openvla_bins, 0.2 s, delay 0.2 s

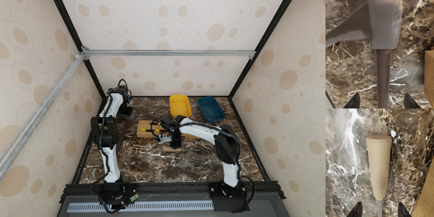R 76 232 859, 1 65 76, 2 -76 65, 46. L -261 54 937, -10 55 83, 97 23 -4, 55. Camera 886, 1 -64 -77

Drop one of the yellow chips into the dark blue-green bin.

128 128 128 128 128 128 129 128 128 128 128 128 128 154
